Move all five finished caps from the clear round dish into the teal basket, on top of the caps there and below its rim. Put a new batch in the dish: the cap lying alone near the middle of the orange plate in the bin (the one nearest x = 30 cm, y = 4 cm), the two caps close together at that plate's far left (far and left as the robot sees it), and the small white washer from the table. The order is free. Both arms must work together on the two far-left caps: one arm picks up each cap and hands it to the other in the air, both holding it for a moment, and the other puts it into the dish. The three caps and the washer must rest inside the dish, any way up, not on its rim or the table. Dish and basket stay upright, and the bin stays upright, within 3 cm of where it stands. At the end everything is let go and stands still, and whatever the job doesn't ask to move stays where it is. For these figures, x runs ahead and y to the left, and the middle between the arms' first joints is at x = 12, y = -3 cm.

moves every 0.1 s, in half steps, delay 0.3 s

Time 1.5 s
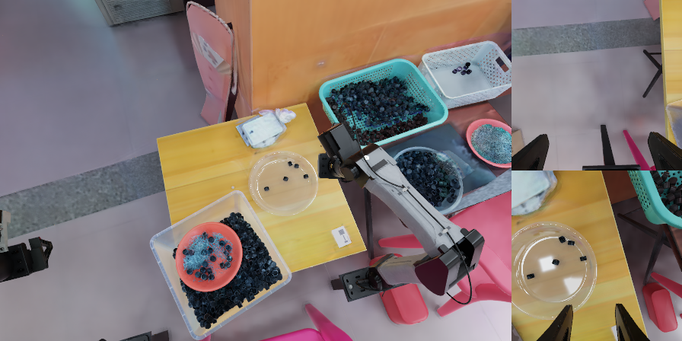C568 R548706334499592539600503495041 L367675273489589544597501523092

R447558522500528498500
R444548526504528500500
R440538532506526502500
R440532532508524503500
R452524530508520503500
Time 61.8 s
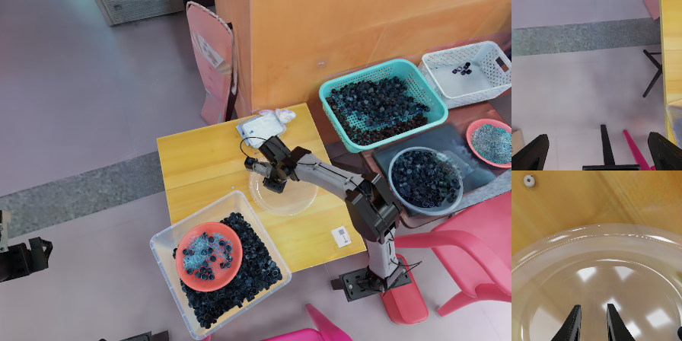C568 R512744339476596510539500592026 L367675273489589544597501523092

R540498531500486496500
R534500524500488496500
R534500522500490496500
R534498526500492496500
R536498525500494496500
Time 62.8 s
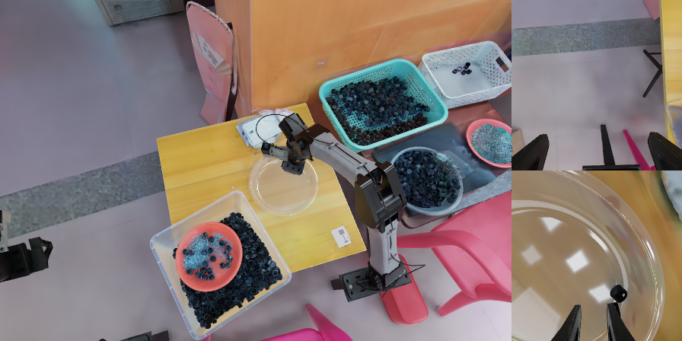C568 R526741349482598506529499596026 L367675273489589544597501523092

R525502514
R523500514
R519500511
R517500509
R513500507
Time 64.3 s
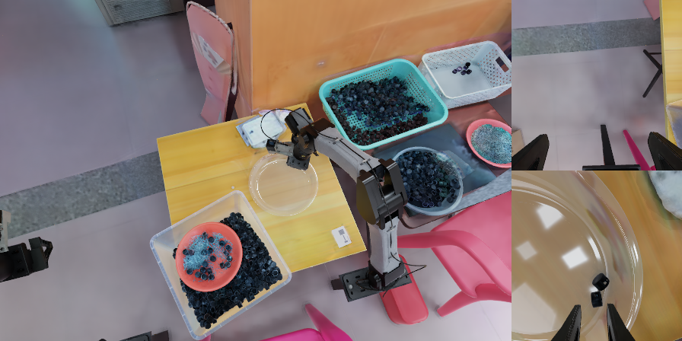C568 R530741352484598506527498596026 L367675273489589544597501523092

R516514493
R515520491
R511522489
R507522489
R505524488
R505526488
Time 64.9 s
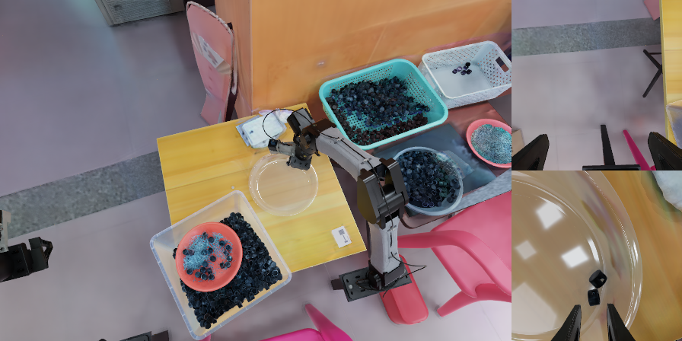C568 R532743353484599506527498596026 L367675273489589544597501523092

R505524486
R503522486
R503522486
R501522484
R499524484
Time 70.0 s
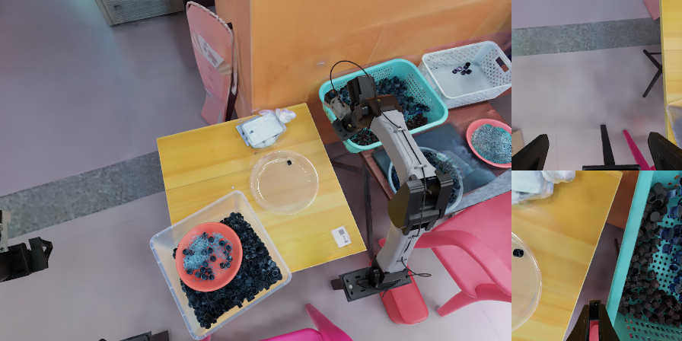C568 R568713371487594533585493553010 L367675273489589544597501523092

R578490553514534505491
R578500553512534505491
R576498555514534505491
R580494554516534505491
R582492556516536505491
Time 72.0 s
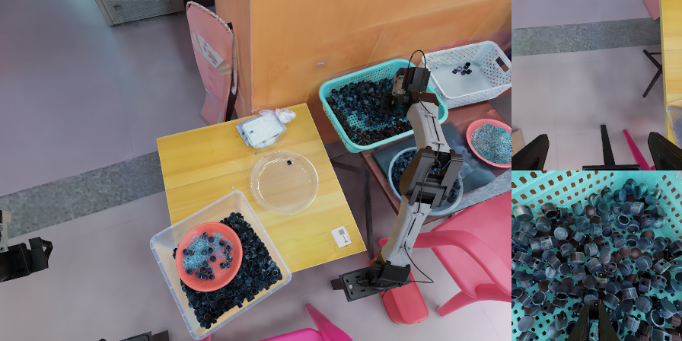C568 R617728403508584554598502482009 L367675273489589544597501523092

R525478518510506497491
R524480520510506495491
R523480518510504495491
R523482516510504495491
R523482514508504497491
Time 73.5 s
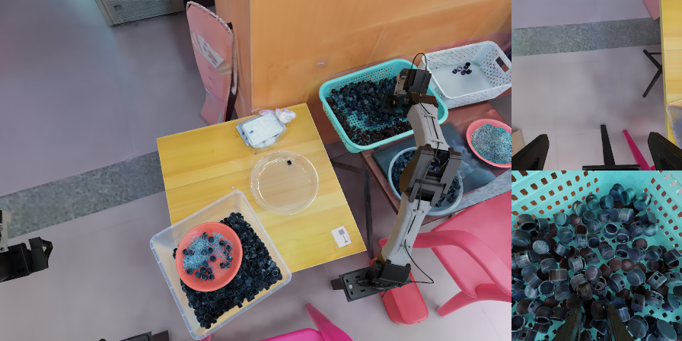C568 R621731406511582557598502479025 L367675273489589544597501523092

R502490506
R500490506
R500490506
R498490504
R498490504
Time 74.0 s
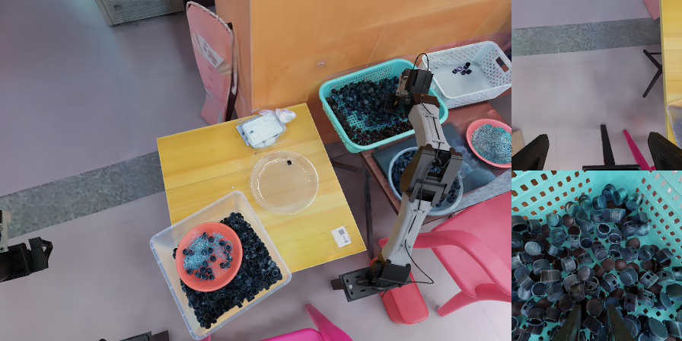C568 R623731406512581557597501477025 L367675273489589544597501523092

R498492504
R498492504
R498492502
R498494502
hold
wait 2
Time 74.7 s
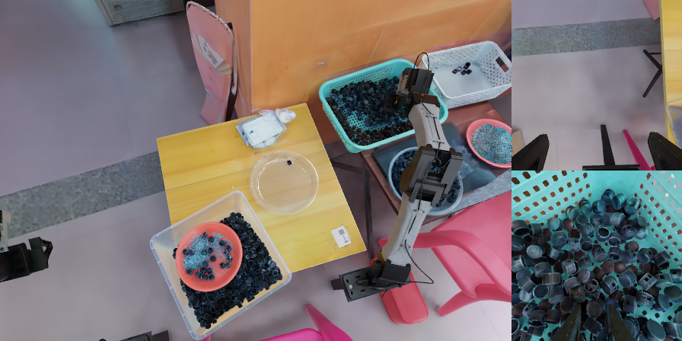C568 R623730406512581558597501477025 L367675273489589544597501523092

hold
R496482498500498500500
R494466496500496500500
R471448484500492500500
R448438476502488500500
R433434463502486500500
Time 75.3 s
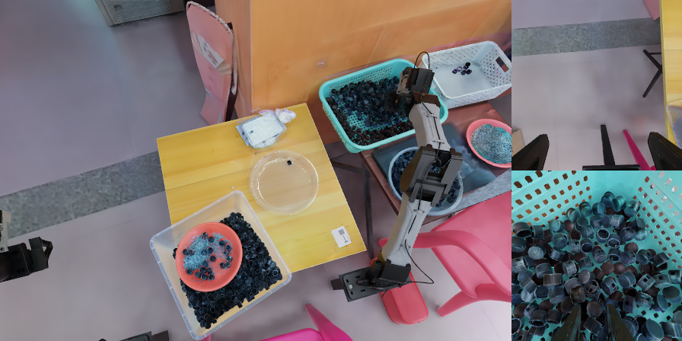C568 R623728406512581557597501477025 L367675273489589544597501523092

R412436454504484500500
R406452451502484500500
R410470448500486500500
R416478448498488500500
R420480448498488500500
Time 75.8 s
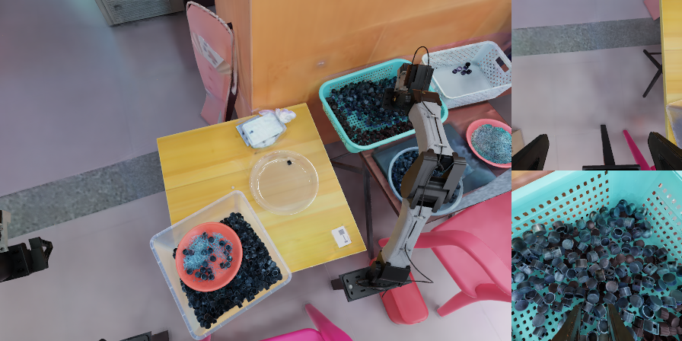C568 R612718401509580560599501484025 L367675273489589544597501523092

R422474447500490500500
R422472447500490500500
R422472447500490500500
R422474447500490500500
R422480445498490498500
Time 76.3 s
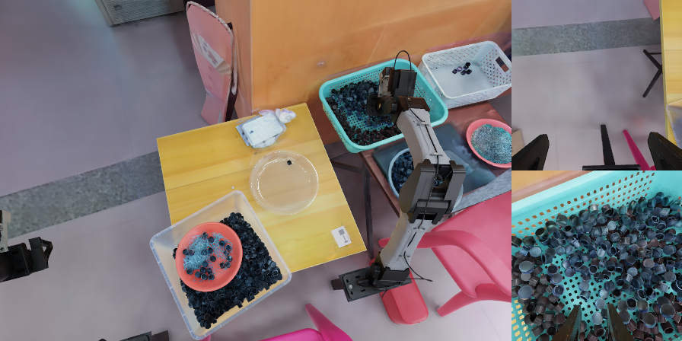C568 R596714393503580560600501492025 L367675273489589544597501523092

R424482443498492498500
R423488439498492498500
R425492437496492498500
R427498439496492498500
R427504439496492498500
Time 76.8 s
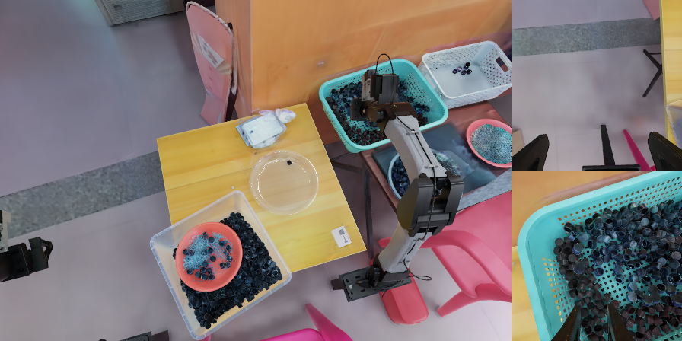C568 R579708386499579562600501500025 L367675273489589544597501523092

R431518439496492498500
R432528441498492498500
R436540444498494500500
R440548446498494498500
R444552446496494498500
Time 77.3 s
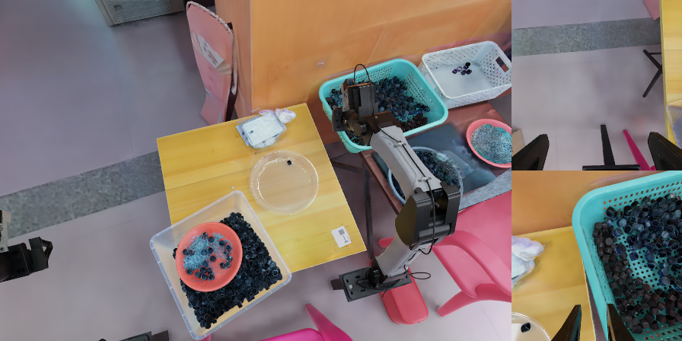C568 R563708377494579562600501508025 L367675273489589544597501523092

R446554448498492498500
R446554448498492498500
R446554446498492498500
R446554446498492498500
R446556448498492496500
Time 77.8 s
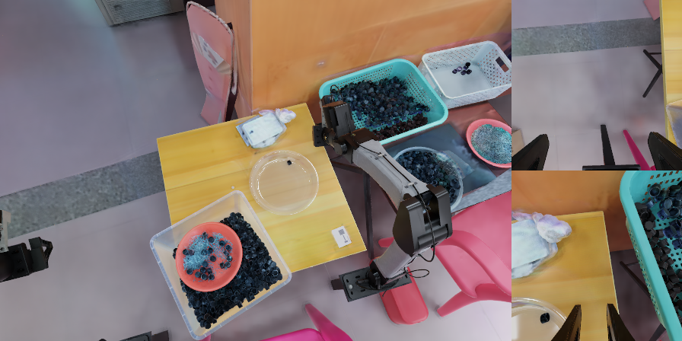C568 R549718370490578561599501515025 L367675273489589544597501523092

R452556449496494496500
R456560451496494496500
R469562456494496494500
R481564461491496493500
R488564467491498493500
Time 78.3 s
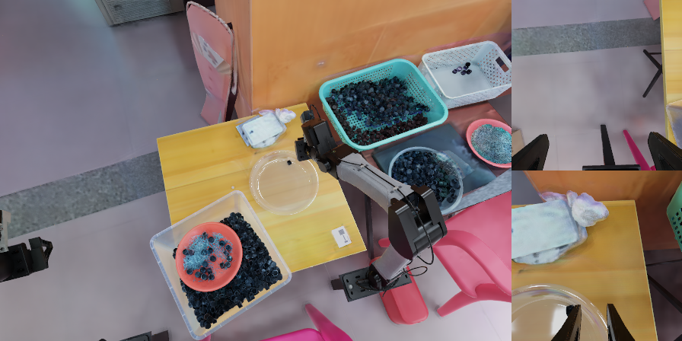C568 R535724363484576563598502522025 L367675273489589544597501523092

R492564467491498493500
R492564467491498493500
R494564466491498493500
R500558470491498493500
R504556472491500491500
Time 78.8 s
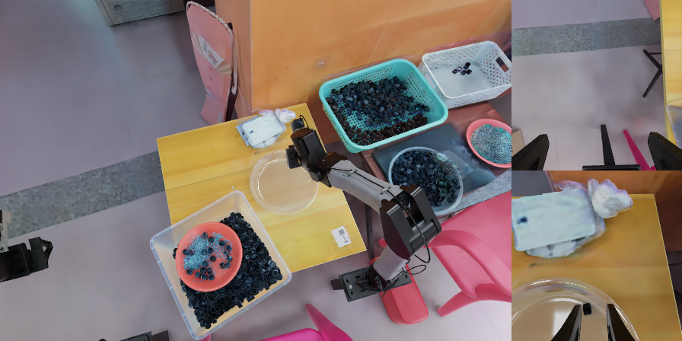C568 R529729360482576563597502525025 L367675273489589544597501523092

R506552475491500493500
R506554475491500493500
R506554473491500493500
R508554473491500493500
R508554473491500493500
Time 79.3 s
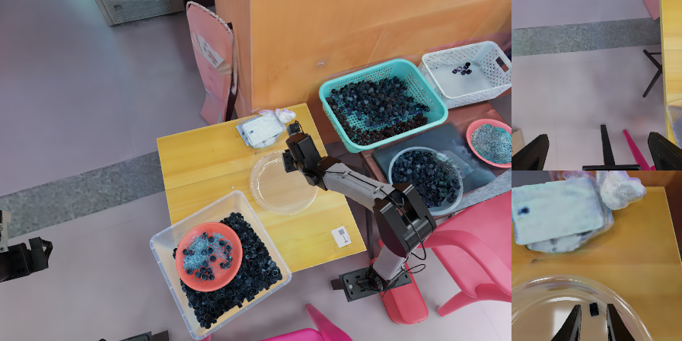C568 R527733360482576563597502525025 L367675273489589544597501523092

R510548475491500493500
R512544475491500491500
R512540475491498493500
R510538475491498493500
R510538475491498493500
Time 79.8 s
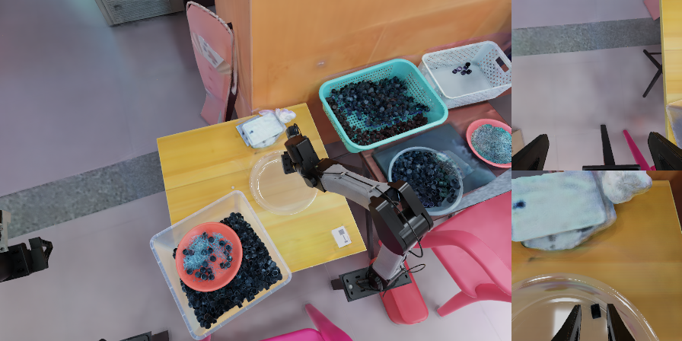C568 R527735359483576563597502524025 L367675273489589544597501523092

R510538477491498493500
R509532481493498492500
R505518488496500496500
R502508494
hold
hold
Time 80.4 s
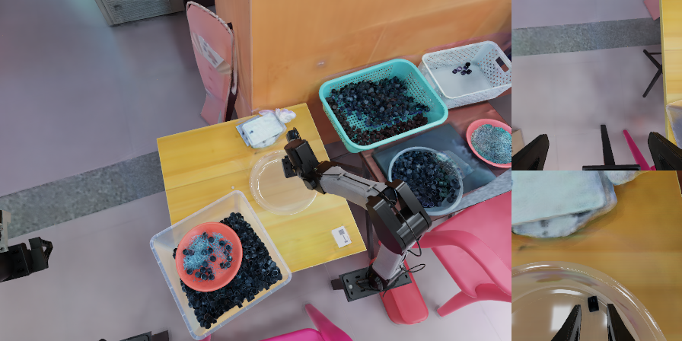C568 R528740356484579560597500525025 L367675273489589544597501523092

hold
R498510498500510500508
R494520496500520500508
R496526498500518500500
R500520502502514502500
R503510508504510504500
R504508506502506502500
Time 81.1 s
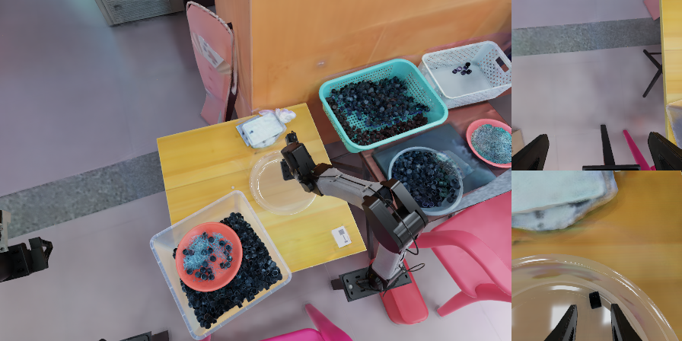C568 R527744354489580559598499520033 L367675273489589544597501523092

R504514502
R502514502
R500514502
R500512504
R500508504500500500493
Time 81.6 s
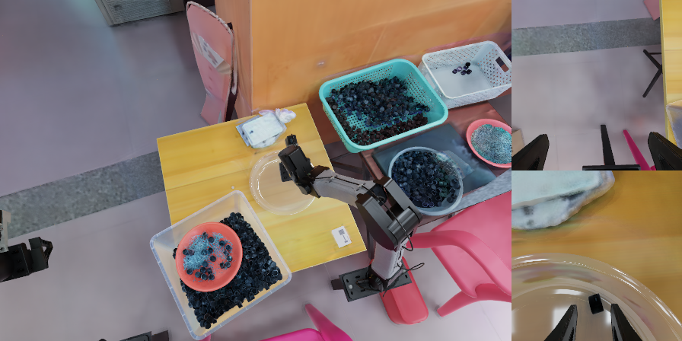C568 R528746355490579561599499517033 L367675273489589544597501523092

R500504504500500500493
hold
hold
hold
hold
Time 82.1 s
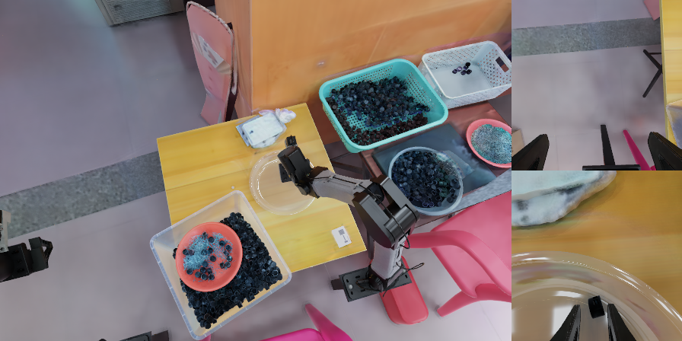C568 R527748356490579561599499517027 L367675273489589544597501523092

R500498502
R500496502
R500496502500502502479
R500496502500502502479
R500496502500500502493
R500496502
R498496502
R498496500
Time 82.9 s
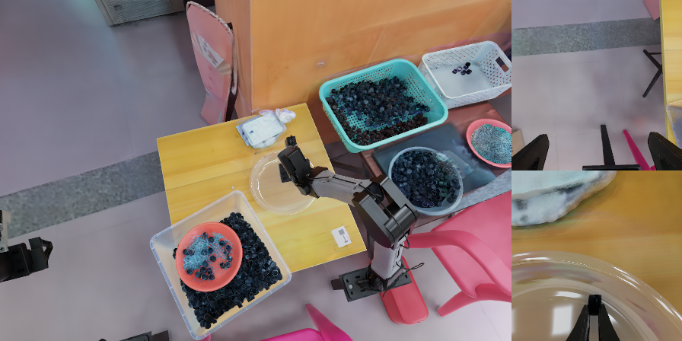C568 R527748356490579561599499517010 L367675273489589544597501523092

R496496500
R496496500
R498496500
R498496500
R498496500
R498496500
R498496500
R498496500
R498496500
R498496500
R498496500
R498496502
R498496502
R498496502
R498496500
R498496500
R498496502
R500496502
R500496502
R498496502
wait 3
R500496502
R500496502
R498486498
R497474492
R495462490
R491454493
R489452491
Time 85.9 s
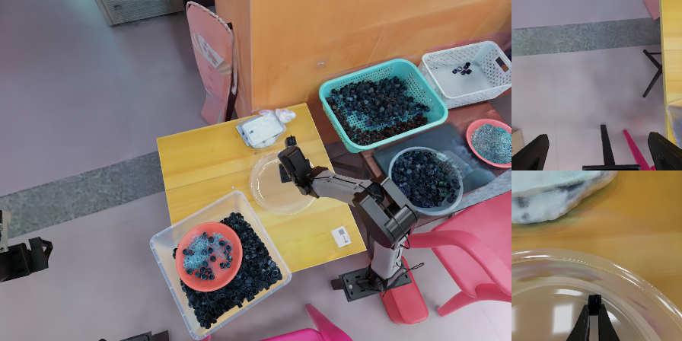C568 R528747355490580560599499517010 L367675273489589544597501523092

R487452491
R491436493
R494422496
R511394513506502502491
R528374526506502502491
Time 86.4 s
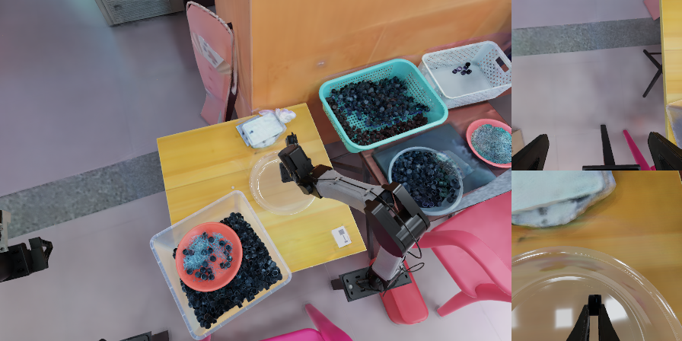C568 R527739351490581558598500518009 L367675273489589544597501523092

R553378542506500502491
R576390557506498502491
R580422552
R569446543502492496491
R561464538500490496491
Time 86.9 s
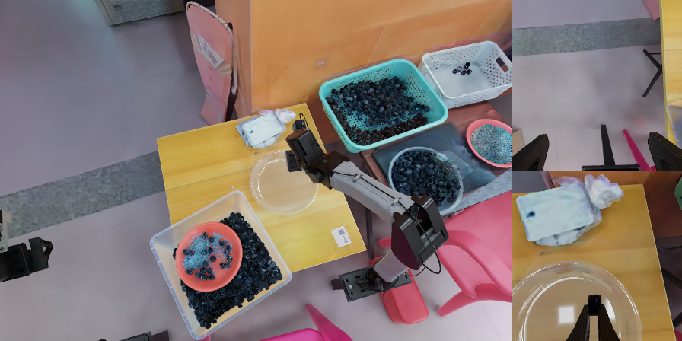C568 R534715356490579560599501515009 L367675273489589544597501523092

R561472540500490498491
R565480543500490498491
R567488543500490498491
R569498543498490498491
R567508543496490496491
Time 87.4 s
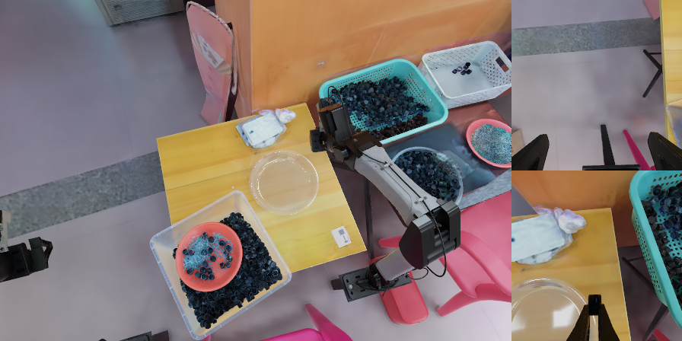C568 R550706365490579561599501515009 L367675273489589544597501523092

R567518543494490496491
R565528545494490496491
R567536545492490497491
R567536545492490497491
R568540547492490499491
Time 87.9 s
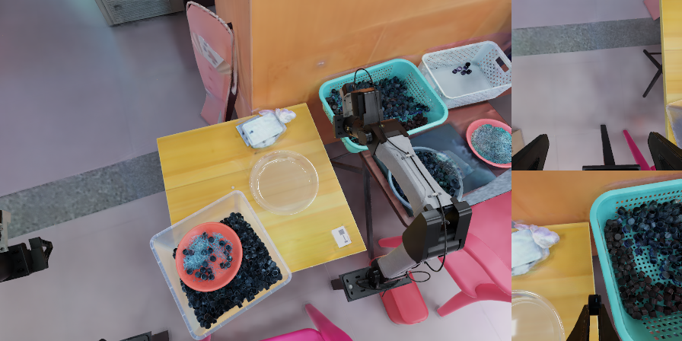C568 R566702373490578562599501516009 L367675273489589544597501523092

R567546545494490498491
R565550543494490498491
R565554545494490498491
R566552549496490500491
R568552549496490500491
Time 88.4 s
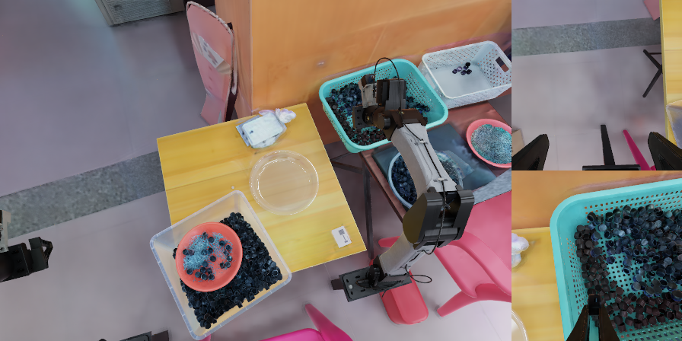C568 R582705381490579561599500517010 L367675273489589544597501523092

R568552547496492500491
R568552547496492500491
R565554545494492500491
R567558543494490500491
R569560543494490500491
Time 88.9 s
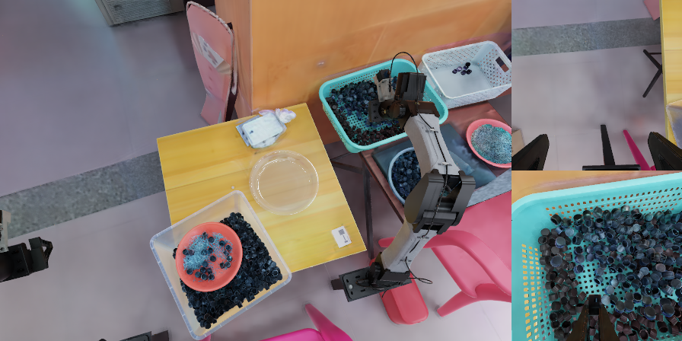C568 R597710390489579561598500518010 L367675273489589544597501523092

R561558538494492500491
R546554529494492500491
R532550522494492500491
R525550518494494502491
R525554516494494502491
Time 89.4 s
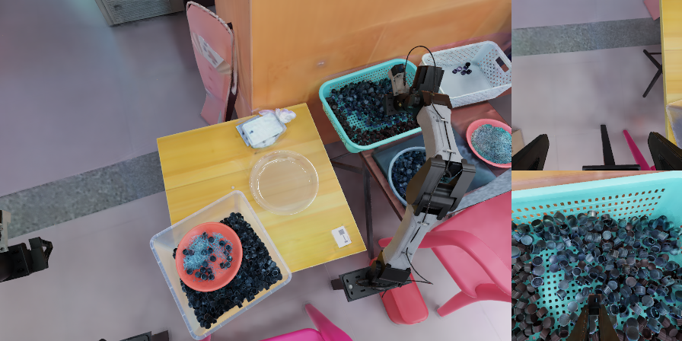C568 R611715398489579560598499519010 L367675273489589544597501523092

R527560514494496502491
R525564510492496503491
R517560509492496503491
R513556509494496502491
R511554507494496502491
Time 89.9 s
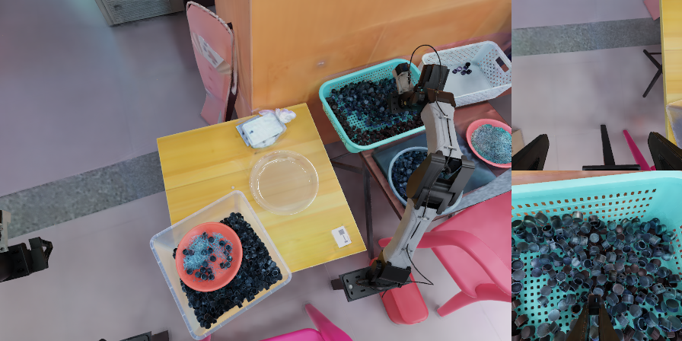C568 R615718401488579560598499521010 L367675273489589544597501523092

R511554507
R511554507
R510552505
R508552503
R506554502494498502491
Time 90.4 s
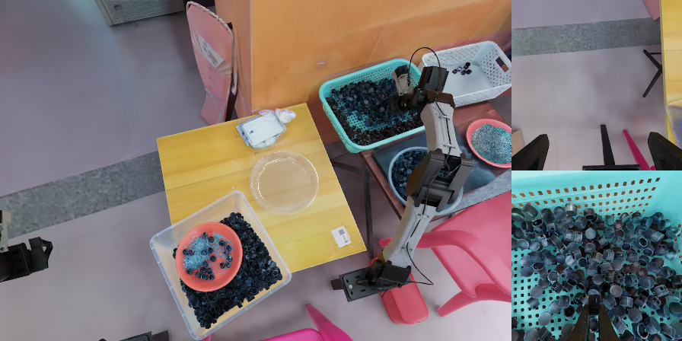C568 R616722402487580559598500521010 L367675273489589544597501523092

R506556500494498502491
R506558496492498503491
R503562492490498505491
R503564490488498505517
R503564490488498505517
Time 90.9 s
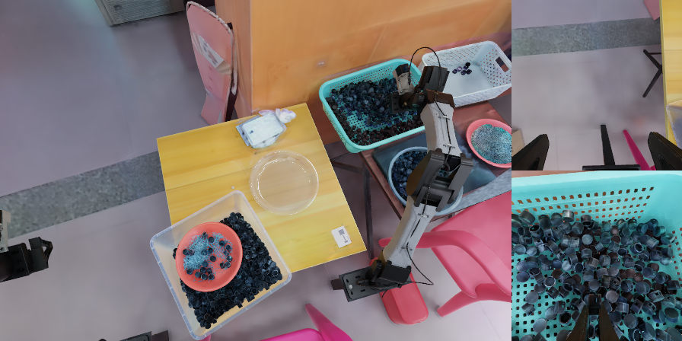C568 R617720403488578562598498521010 L367675273489589544597501523092

R503556492488498503513
R500540494492498503500
R498518496
hold
R500494502
